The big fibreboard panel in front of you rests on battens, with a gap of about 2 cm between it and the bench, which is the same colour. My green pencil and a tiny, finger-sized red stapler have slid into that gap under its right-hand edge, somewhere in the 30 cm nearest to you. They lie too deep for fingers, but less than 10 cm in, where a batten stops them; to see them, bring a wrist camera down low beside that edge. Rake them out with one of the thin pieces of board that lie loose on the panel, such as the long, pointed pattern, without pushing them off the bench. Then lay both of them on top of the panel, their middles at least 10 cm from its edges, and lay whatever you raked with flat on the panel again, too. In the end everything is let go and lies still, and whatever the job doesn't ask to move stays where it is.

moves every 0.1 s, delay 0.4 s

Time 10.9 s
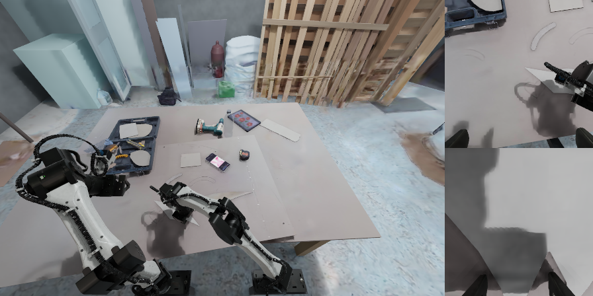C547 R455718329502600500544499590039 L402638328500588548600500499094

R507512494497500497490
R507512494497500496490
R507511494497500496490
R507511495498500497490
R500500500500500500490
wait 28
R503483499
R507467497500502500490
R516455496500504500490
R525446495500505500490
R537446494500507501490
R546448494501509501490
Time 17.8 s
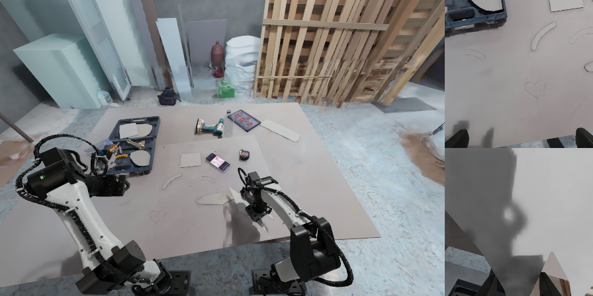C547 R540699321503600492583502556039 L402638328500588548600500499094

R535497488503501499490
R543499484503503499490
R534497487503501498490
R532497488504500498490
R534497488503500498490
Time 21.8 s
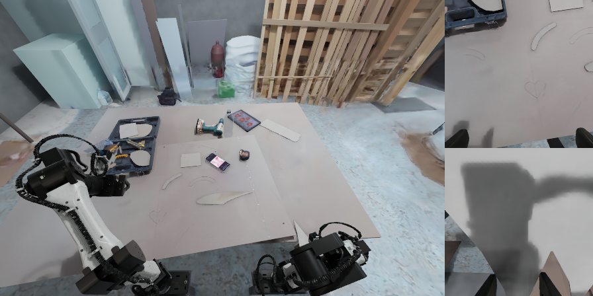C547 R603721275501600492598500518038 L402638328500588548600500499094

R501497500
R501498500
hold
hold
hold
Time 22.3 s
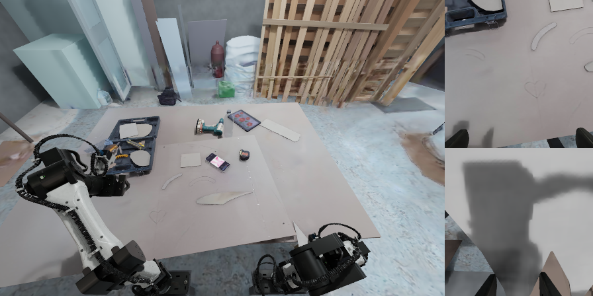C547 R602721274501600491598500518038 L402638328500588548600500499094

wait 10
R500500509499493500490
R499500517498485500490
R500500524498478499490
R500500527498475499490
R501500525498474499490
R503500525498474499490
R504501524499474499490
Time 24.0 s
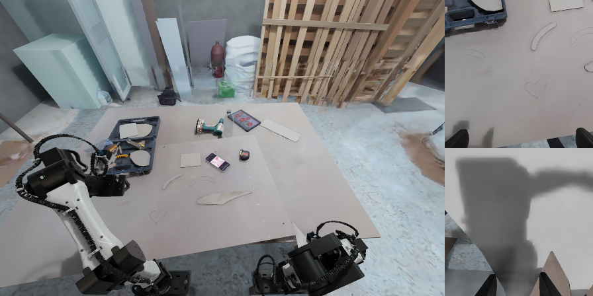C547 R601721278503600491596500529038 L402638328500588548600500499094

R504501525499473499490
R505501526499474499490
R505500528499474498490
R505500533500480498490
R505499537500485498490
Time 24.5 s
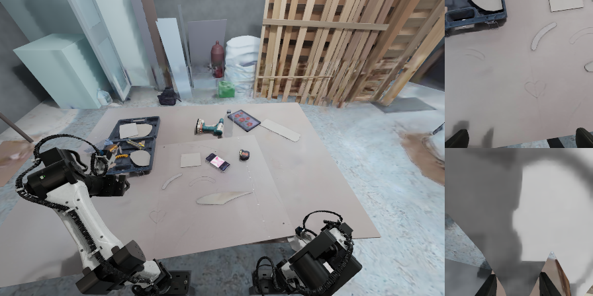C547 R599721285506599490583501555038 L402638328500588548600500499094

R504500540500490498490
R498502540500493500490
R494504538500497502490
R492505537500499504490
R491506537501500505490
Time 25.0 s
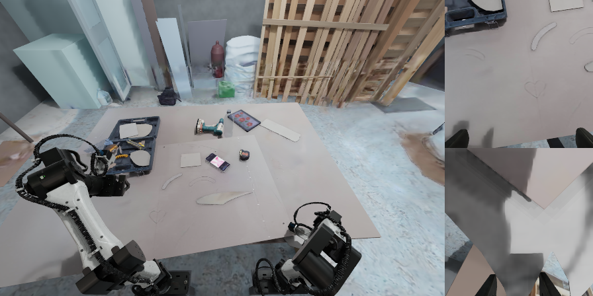C547 R599721296511599491566499575038 L402638328500588548600500499094

R490507537501500505490
R489507536501502505490
R489506535502504505490
R491505528501511505490
R494503521500517504490
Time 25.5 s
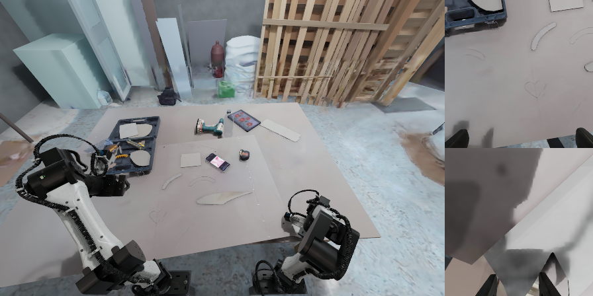C547 R599722310514599492561498579038 L402638328500588548600500499094

R496503517499520503490
R496502514499520503490
R493503513498509503490
R491503511498499502490
R490503511498489502490
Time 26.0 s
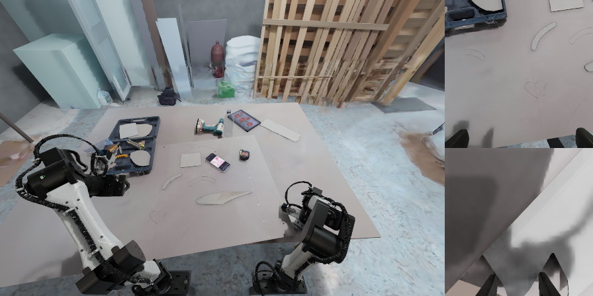C547 R599723319513599492569497573038 L402638328500588548600500499094

R490503511497484502490
R492503518497486502490
R493503525498490502490
R494503533498495501490
R493503534498498501490
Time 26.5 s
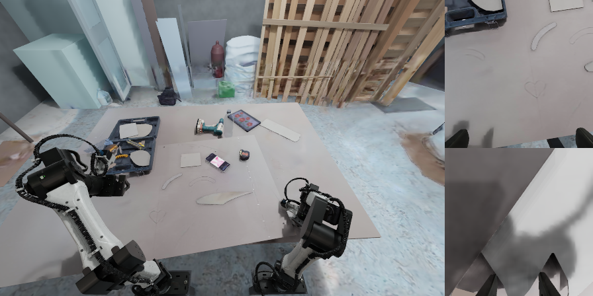C547 R597723322512599491569498572038 L402638328500588548600500499094

R492503532497500501490
R491504530497502502490
R492504523496508502490
R493504517496514502490
R494505511496519502490
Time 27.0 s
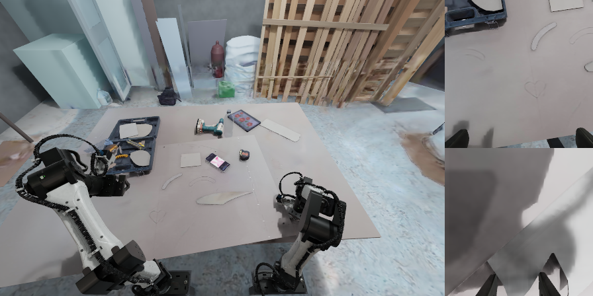C547 R595723334514599493562496579037 L402638328500588548600500499094

R494505508496522502490
R494505508496523502490
R494505508496524502490
R493505508496524502490
R493506508497525502490
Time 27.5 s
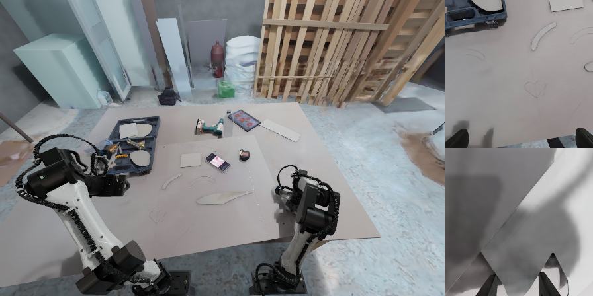C547 R595723341514599491570497572037 L402638328500588548600500499094

R492506508497525503490
R492506509497525503490
R493506511496525503490
R494506512496525503490
R494507512496524503490
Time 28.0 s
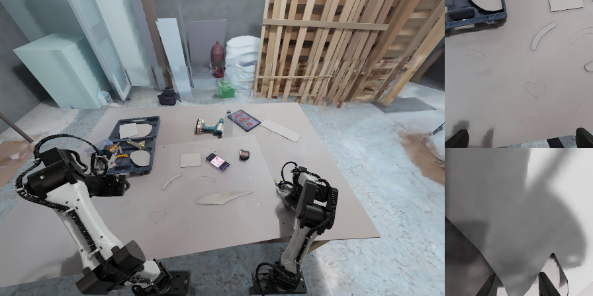C547 R596723344512598487586496550037 L402638328500588548600500499094

R494507510496524503490
R492491508497518504490
R491476506498512504490
R490466494498507504490
R490462483498503504490
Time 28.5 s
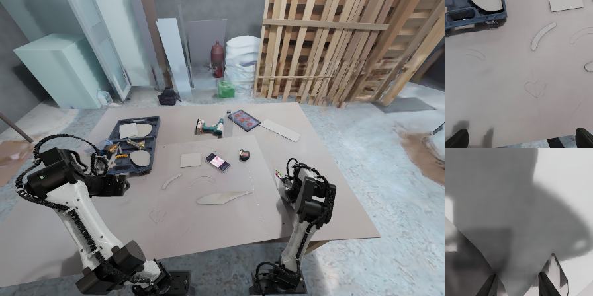C547 R597723350508598484597496522037 L402638328500588548600500499094

R490465468499500503490
R490471460500498503490
R491482462498498503490
R493492463498497503490
R493497465498496502490
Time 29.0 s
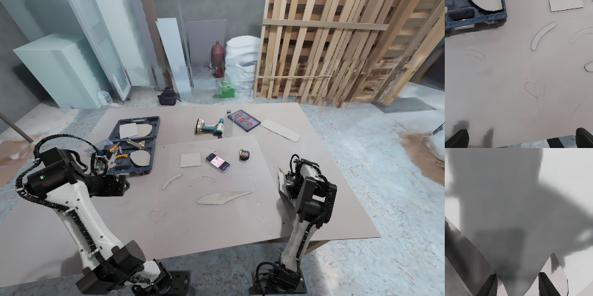C547 R596715349506598483599497515037 L402638328500588548600500499094

R494497465499495502490
R499495483502496500490
R501495490504497499490
R501498492504497499490
R500499488502497500490
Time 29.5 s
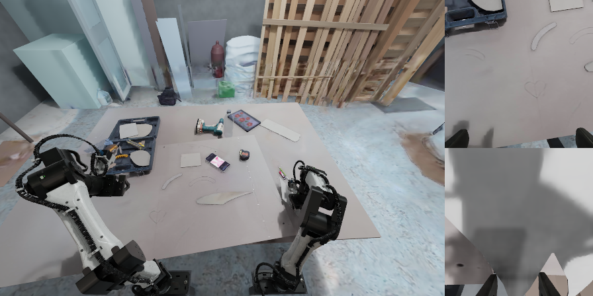C547 R593709330503598479599501517037 L402638328500588548600500499094

R501498490502497499490
R502498494503497499490
R501498495502498499490
R502498496502498499490
R502498496
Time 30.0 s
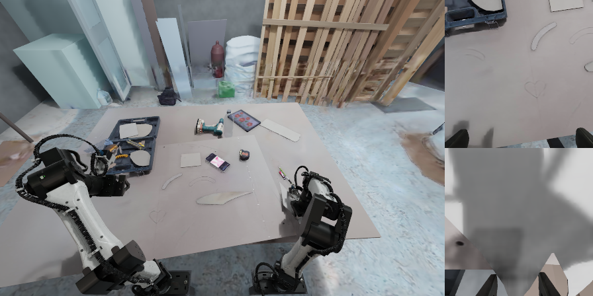C547 R592708324503598481598501520037 L402638328500588548600500499094

R502498494
R502498497
R502498500
R502498502
R502499503
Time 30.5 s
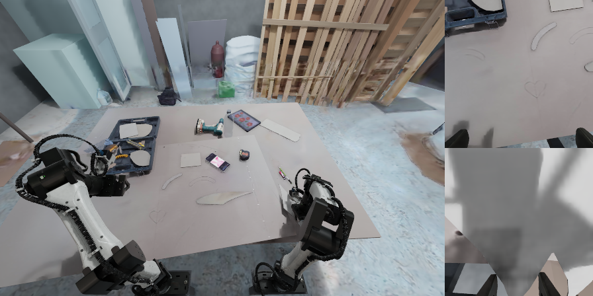C547 R592708320503598481598501521037 L402638328500588548600500499094

R502499503
R502499503
R502499502
R501499501
hold
hold
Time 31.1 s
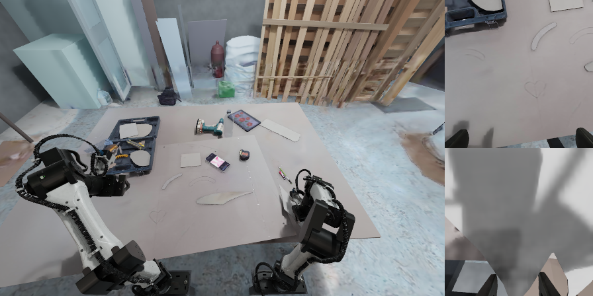C547 R592708320503598482598501522037 L402638328500588548600500499094

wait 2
R486499505501501500490
R471499509501503500490
R462498512502505500490
R456498514502508501490
R455498513502511502490
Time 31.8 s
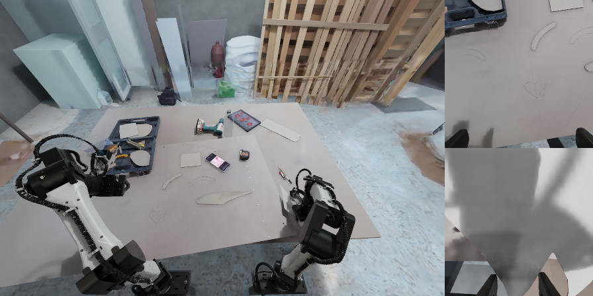C547 R592707320504598483598500522037 L402638328500588548600500499094

R455498511502512502490
R453502510502512503490
R455506509502512503490
R460508508501512503490
R467512509502511503490
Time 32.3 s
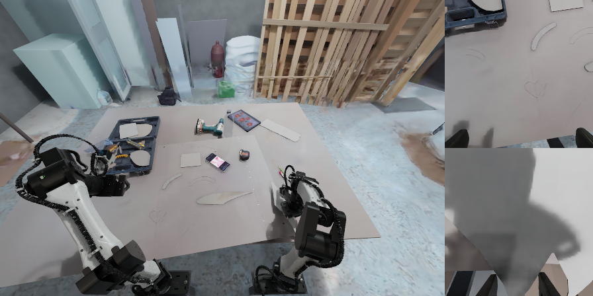C547 R578707326507599485598497521037 L402638328500588548600500499094

R473514509502510503490
R478517507501509503490
R480516506500508503490
R485514505499506503490
R488516503498505503490
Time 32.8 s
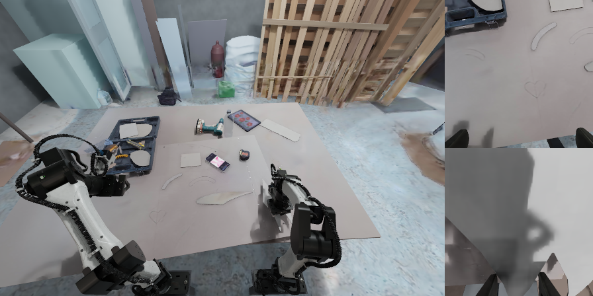C547 R564709328506599488599496514037 L402638328500588548600500500094

R491517501497504503490
R491518500497503503490
R491518500497503503490
R491518501498503503490
R491518501498502503490
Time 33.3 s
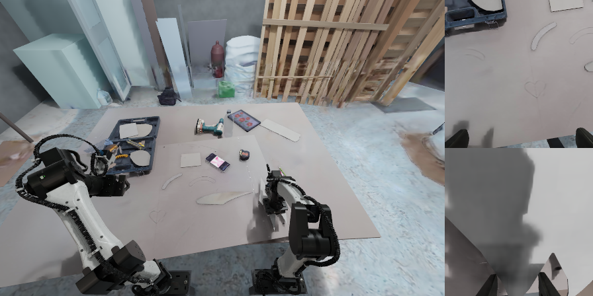C547 R561711330505599490600496509037 L402638328500588548600500500094

R491515501498502503490
R492512500497502503487
R492510500497502503540
R493510499497502503540
R493509499497502503533
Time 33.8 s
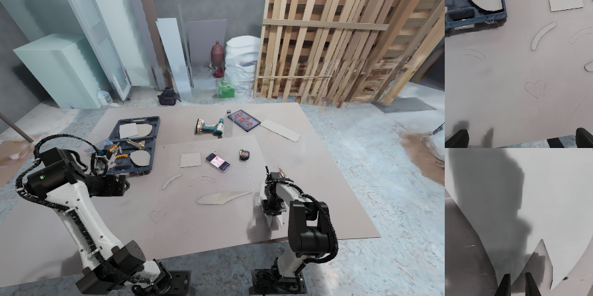C547 R560715330505599490600496508000 L402638328500588548600500500094

R493509498496502503510
R494508498497502502505
R495504499
R497500501
hold
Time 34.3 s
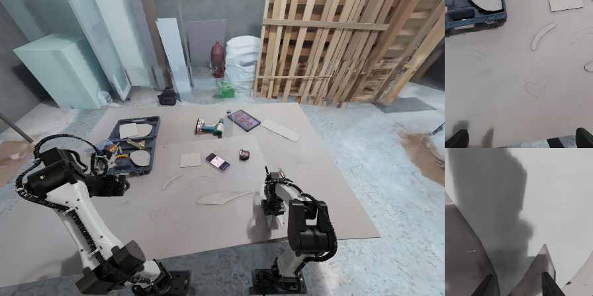C547 R559716330503599489600497507047 L402638328500588548600500500094

hold
hold
hold
hold
R501478500
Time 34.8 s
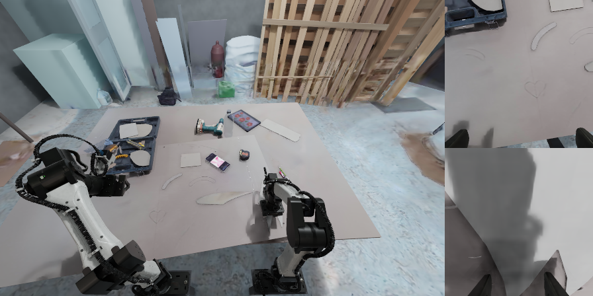C547 R558717330502599488600499506048 L402638328500588548600500500094

R501457500
R505443507501498500500
R509438512504498501500
R519453523506495501507
R528470531507493502507
R535484542509491503509
R537494550510489503506
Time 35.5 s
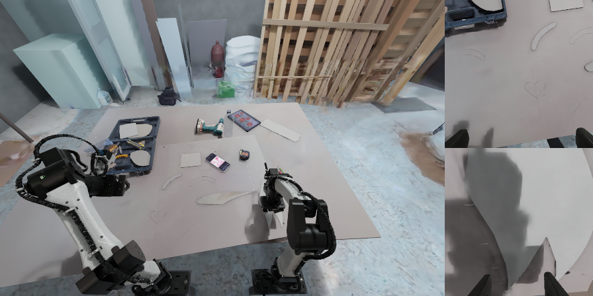C547 R558706335502600491600498506048 L402638328500588548600500500094

R536499556511487503509
R536497563515487503506
R537494568518487503508
R538494569519487503506
R538494569519487502509
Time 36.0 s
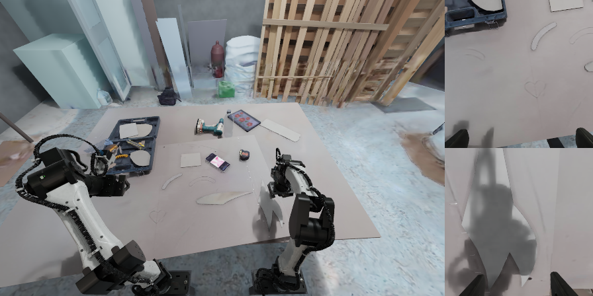C547 R570700351499600501599501512062 L402638328500588548600500500094

R538495570519487502506
R535497565518488502508
R533499560517488502506
R525506546514490502500
R519512536511491502500
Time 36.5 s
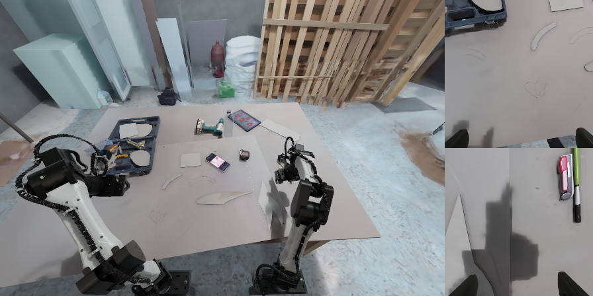C547 R584701376493598519597503523075 L402638328500588548600500500094

R512520523508493501500
R510524518507495500500
R509526515507497499500
R509531513506497499500
R509526510505498500500
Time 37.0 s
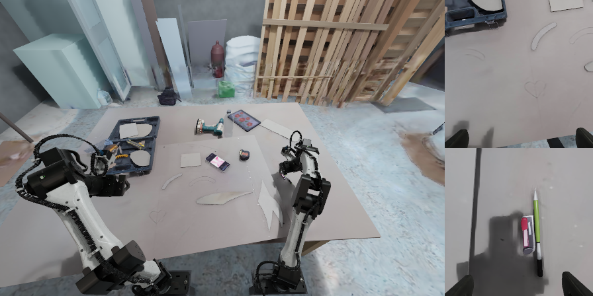C547 R592707392487595529595503531080 L402638328500588548600500500094

R508517508505498500500
R508507507504498500500
R508501507505498499500
R507500506504498499500
R507501506504499499500
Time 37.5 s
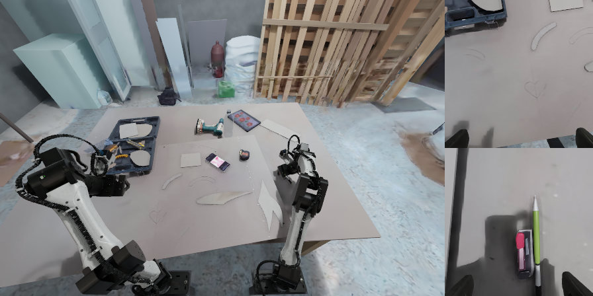C547 R592716395486594531594503533080 L402638328500588548600500500094

R506501504503499500500
R504502502
R501503501
R499503500
R498502500
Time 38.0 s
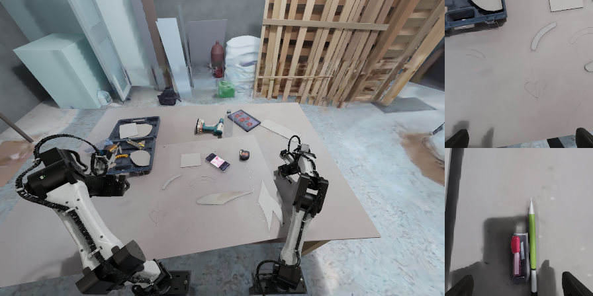C547 R594716396487593535594501534080 L402638328500588548600500500094

hold
hold
hold
R501505498500498500500
R504510497500495500500
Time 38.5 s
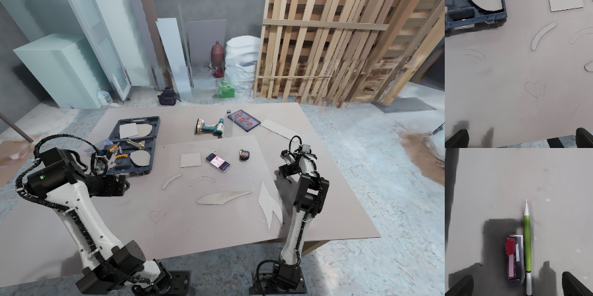C547 R595716397486593535594501535080 L402638328500588548600500500094

R504516497499495500500
R504519497499497500500
R503516497
R502511499
R502508500
R502506501
R502508499
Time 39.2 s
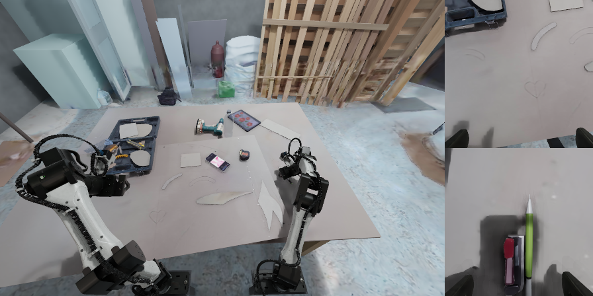C547 R595722396484593534592502539080 L402638328500588548600500500094

R502509499
R501511498
R501511498
R501508498
R501508496
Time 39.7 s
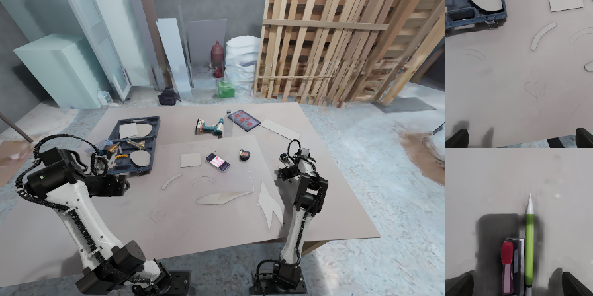C547 R595723396485593535592501539080 L402638328500588548600500500094

R500508495498501501495
R500508495498501501495
R500508494498501501491
R500508494497501501491
R500508493497501501491
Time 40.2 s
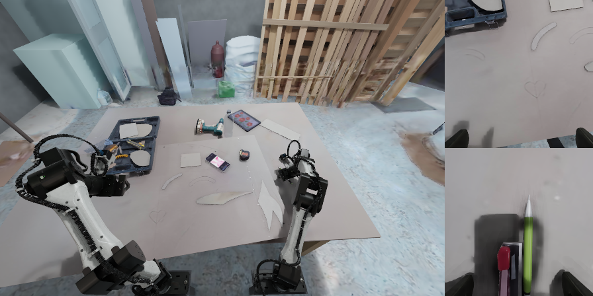C547 R596725397485592536592500539079 L402638328500588548600500500094

R499507493496501500491
R499507493496501500491
R499507493496500500491
R499507493496500500491
R499507493496500500491
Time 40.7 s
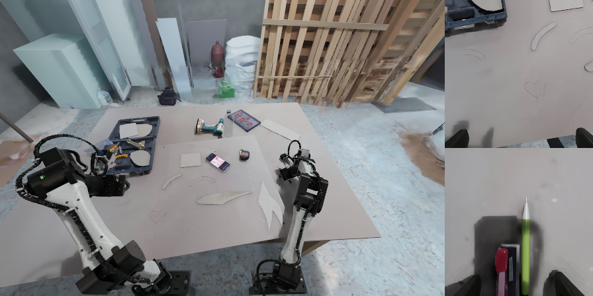C547 R596725398484591538592500539063 L402638328500588548600500500094

R499507493496501500491
R499507494496500500491
R499506494496500500491
R499506494496500500491
R499506494496500500491
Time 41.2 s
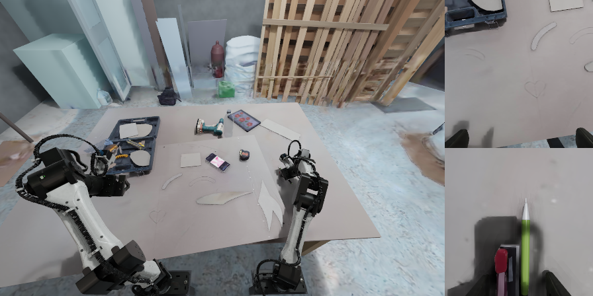C547 R596725398484591538592500539047 L402638328500588548600500500094

R499506494496500500491
R499506494496500500491
R499506494497500500491
R499506494497500500491
R499506494497500500495
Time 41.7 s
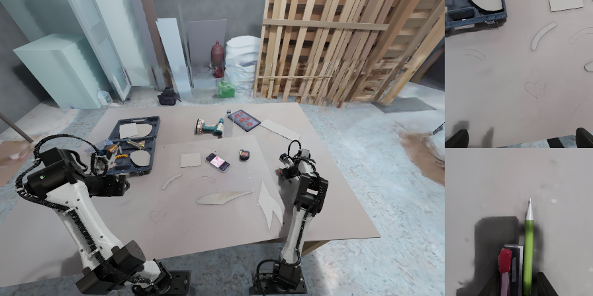C547 R596725398484591538592500539031 L402638328500588548600500500094

R499506494497500500495
R499506494497500500495
R499506494497500500506
R499506494496500500500
R499506494497500500500
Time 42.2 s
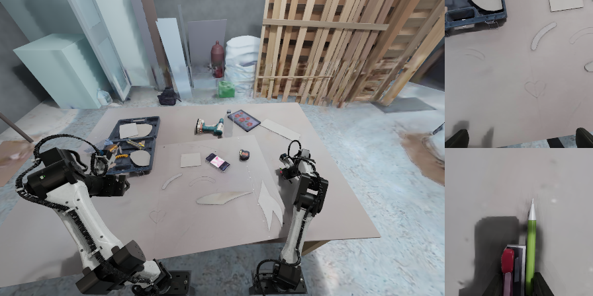C547 R596725398484591538592500539029 L402638328500588548600500500094

R499506494497500500500
R499506494497500500500
R499506494496500500500
R499506494497500500500
R499489489497500500500
R500473484497500500500
R501456479496500500500
R502440475497500500500
R501427477
R503429489504500497500
R501420496508499496500
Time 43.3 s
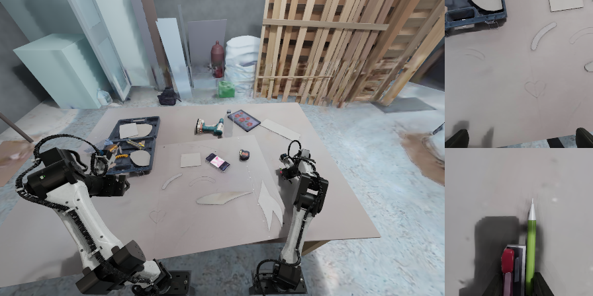C547 R595724396483592535592502539029 L402638328500588548600500500094

R490424501510499496500
R479427503510499496500
R467435508511499496500
R457445510511499497500
R454455512511500497500
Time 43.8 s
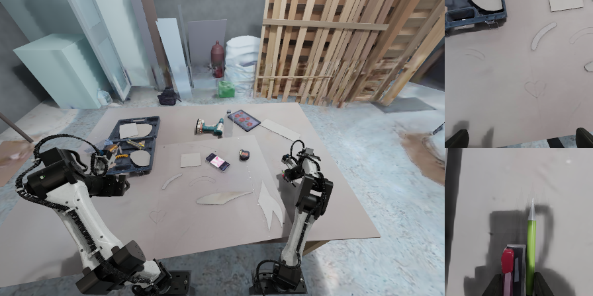C547 R595715386482595525592508537029 L402638328500588548600500500094

R457460515512501497500
R462458521514503497500
R463455525517503496500
R461454526518503496500
R459454526518503497500
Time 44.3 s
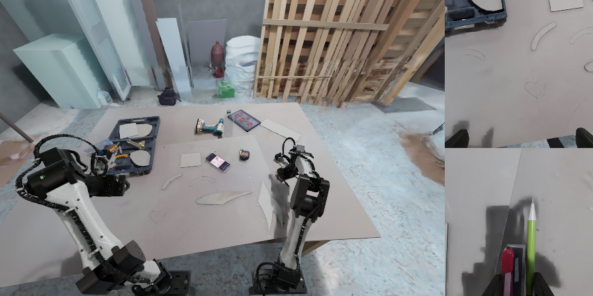C547 R578711382481596520591509540029 L402638328500588548600500500094

R459454527518503498500
R460455527518504498500
R459456526517504499500
R458456526517504499500
R457458527517503500500
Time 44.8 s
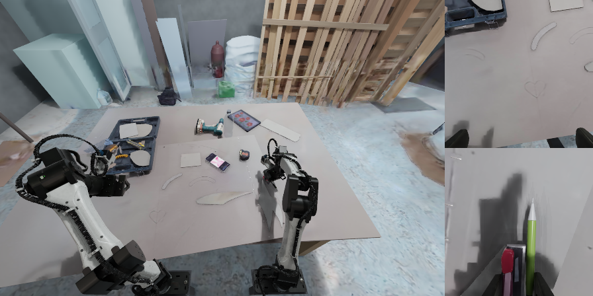C547 R561712381484597520591507541029 L402638328500588548600500500094

R457460526517503500500
R467461525517503501500
R476467525516504501500
R482474524516504502500
R489480525516503502500
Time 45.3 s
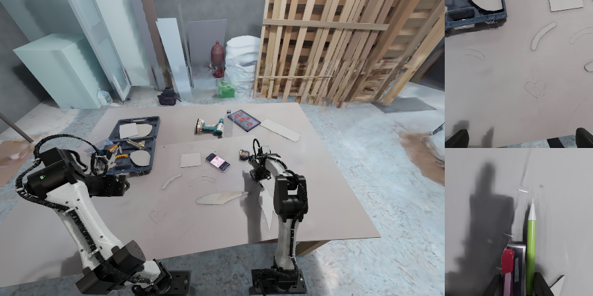C547 R543713382486597520591505541029 L402638328500588548600500500094

R494483524515503502500
R495483524515502502500
R495482521513501501500
R496484518511501501500
R497485516510501501500
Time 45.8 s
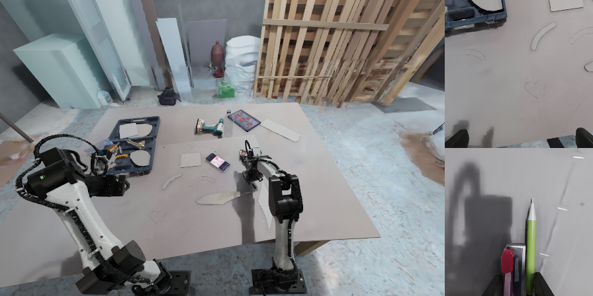C547 R537716383486596523592504540030 L402638328500588548600500500094

R497488515509501501500
R497490513508501501500
R497493512507501501500
R498496511507501501500
R498495511507501501500
